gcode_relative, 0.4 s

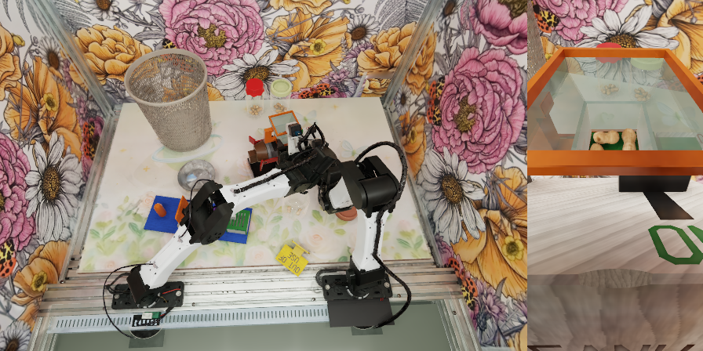R 448 -206 49, 93 25 -28, 25 -97 -3, 85. L 425 -118 173, 95 25 -20, 26 -97 0, 50. Camera -155 -19 937, 51 -2 -86, -4 -100 0

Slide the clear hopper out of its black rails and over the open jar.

T1 G91 G1 X-0.2 Y0.4 Z-1.0 A0.0 B0.0 C0.0 S75.0
T2 G91 G1 X24.9 Y4.9 Z2.2 A0.0 B0.0 C0.0 S40.4
